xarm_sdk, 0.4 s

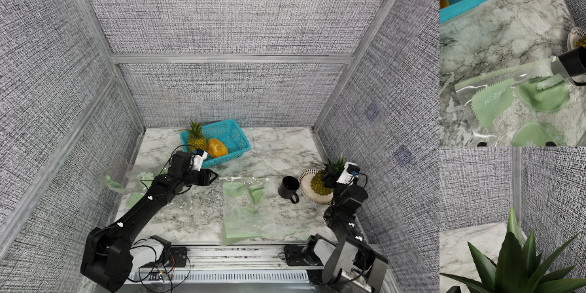R 300 -448 205, 96 -29 -5, -29 -96 -1, 70. L 281 98 193, 41 -71 -58, -40 -71 58, 41. Camera -121 66 887, 63 0 -78, -1 -100 0
right.set_servo_cartesian([300.2, -447.8, 205.1, -162.4, -87.2, -34.3])
right.set_gripper_position(645)
left.set_servo_cartesian([280.6, 97.9, 192.6, 134.9, -34.7, 0.4])
left.set_gripper_position(377)

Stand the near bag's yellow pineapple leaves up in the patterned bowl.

right.set_servo_cartesian([300.8, -432.7, 277.0, -175.8, -77.4, -20.1])
right.set_gripper_position(654)
left.set_servo_cartesian([280.4, 98.0, 192.6, 134.9, -34.6, 0.5])
left.set_gripper_position(378)
